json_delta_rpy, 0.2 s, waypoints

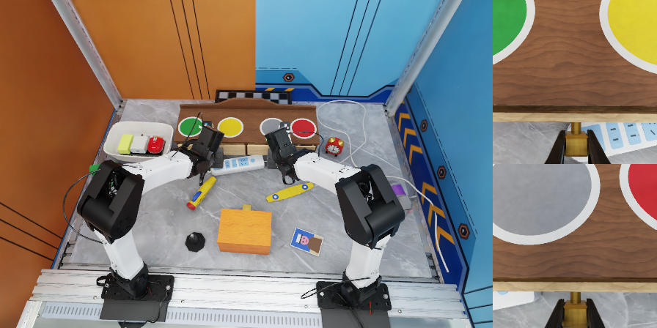R 426 -109 83, 65 1 -76, 1 -100 -1, 21. L 422 131 83, 65 1 -76, 1 -100 0, 21. Camera -134 -26 905, 54 4 -84, 4 -100 -2

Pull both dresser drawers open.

{"right": {"position": {"x": -51.9, "y": -3.7, "z": 0.1}, "rotation": {"roll": -0.2, "pitch": 0.6, "yaw": -0.1}, "grip": 0.00}, "left": {"position": {"x": -50.7, "y": 2.0, "z": -0.9}, "rotation": {"roll": 0.2, "pitch": 0.9, "yaw": 0.1}, "grip": 0.00}}
